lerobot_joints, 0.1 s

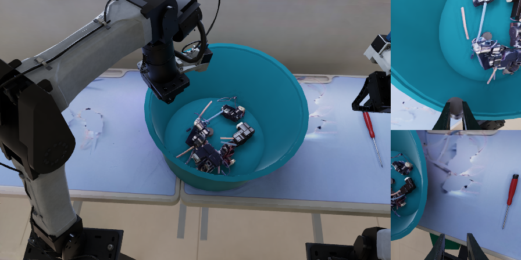R joints -7 84 77 -74 -18 -13, 286 -292 179, 19 29 -94, 17 -95 -26, 28. L joints -32 111 104 -83 0 19, 309 115 149, 0 0 -100, -77 -63 0, 16. Camera -72 7 719, 47 6 -88, 7 -100 -3
{"right_j1.pos": -6.8, "right_j2.pos": 83.9, "right_j3.pos": 77.5, "right_j4.pos": -74.0, "right_j5.pos": -18.2, "right_j6.pos": -13.4, "right_grip.pos": 31, "left_j1.pos": -32.5, "left_j2.pos": 111.1, "left_j3.pos": 104.3, "left_j4.pos": -83.1, "left_j5.pos": 0.1, "left_j6.pos": 18.5, "left_grip.pos": 17}

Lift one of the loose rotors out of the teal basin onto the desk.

{"right_j1.pos": -6.8, "right_j2.pos": 83.9, "right_j3.pos": 77.5, "right_j4.pos": -74.0, "right_j5.pos": -18.2, "right_j6.pos": -13.4, "right_grip.pos": 32, "left_j1.pos": -32.1, "left_j2.pos": 108.6, "left_j3.pos": 102.2, "left_j4.pos": -83.8, "left_j5.pos": 0.5, "left_j6.pos": 19.7, "left_grip.pos": 0}
